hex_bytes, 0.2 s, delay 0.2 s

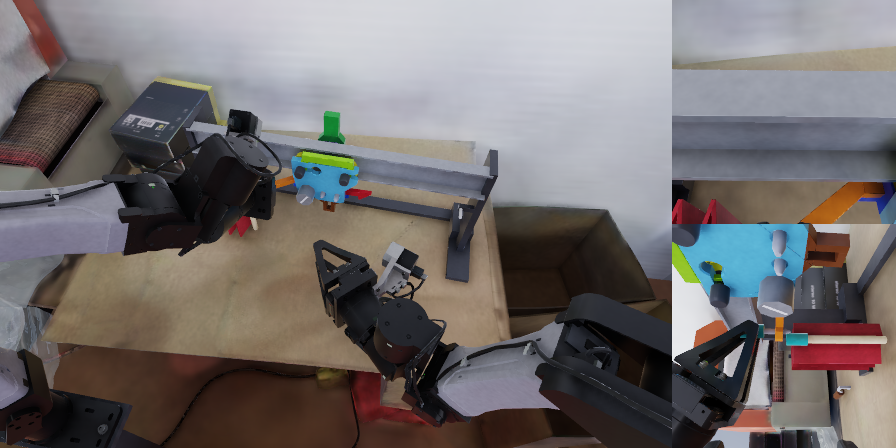R -19 531 318, -54 0 84, 2 100 0, 50. L -123 495 448, 19 51 84, 98 -1 -21, 13. Camera 673, 0 81 58, 100 0 0

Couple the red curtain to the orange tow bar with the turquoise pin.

80080080080080080073D80379E7FB80680880DFFF
